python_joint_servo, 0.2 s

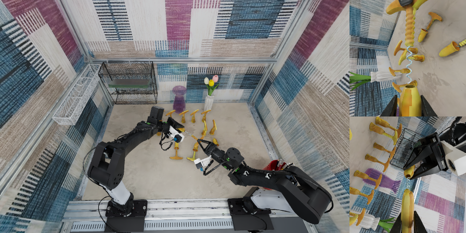R joints 36 73 13 60 -8 -115, 274 -72 193, 71 71 -2, -28 31 91, 12. L joints -24 96 67 -13 42 103, 358 22 192, 22 -84 -50, -44 37 -82, 28. Camera -113 60 883, 63 0 -78, -1 -100 -1
right.servo_j([0.635, 1.270, 0.223, 1.039, -0.146, -2.005])
right.gripper.move(0.012)
left.servo_j([-0.421, 1.670, 1.175, -0.229, 0.731, 1.798])
left.gripper.move(0.028)

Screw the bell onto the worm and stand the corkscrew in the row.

right.gripper.move(0.000)
left.servo_j([-0.438, 1.670, 1.173, -0.222, 0.729, 1.801])
left.gripper.move(0.000)
